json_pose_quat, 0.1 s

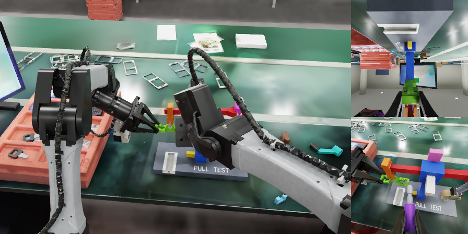R 295 -31 231, 81 17 -56, 19 -98 -3, 13. L 386 80 139, -1 -86 -52, 100 -1 -1, 24. Camera -262 -45 730, 76 8 -64, 10 -99 0
{"right": {"position": [0.295, -0.031, 0.231], "rotation": [0.056, -0.881, -0.076, -0.463], "gripper": 0.013}, "left": {"position": [0.386, 0.080, 0.139], "rotation": [0.344, 0.619, 0.613, -0.352], "gripper": 0.024}}

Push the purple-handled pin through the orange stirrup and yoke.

{"right": {"position": [0.300, -0.003, 0.225], "rotation": [0.055, -0.893, -0.016, -0.446], "gripper": 0.000}, "left": {"gripper": 0.000}}
